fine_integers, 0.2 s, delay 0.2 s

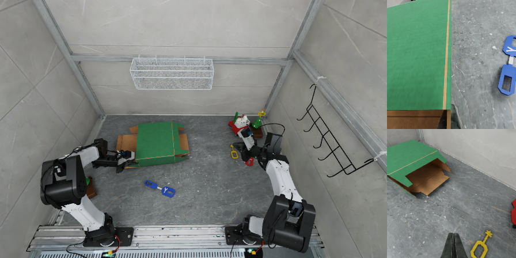R 348 -265 201, 64 64 -43, 71 -70 0, 0. L 317 234 85, 21 -82 -53, -97 -13 -20, 2. Camera -124 -42 876, 65 -2 -76, -1 -100 2
34815,-26541,20054,-21779,-9085,-13748,0,31697,23425,8505,16969,-16656,11374,241

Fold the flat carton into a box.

34808,-26540,20045,-21792,-9061,-13742,0,30502,22585,8149,17180,-14757,8676,0
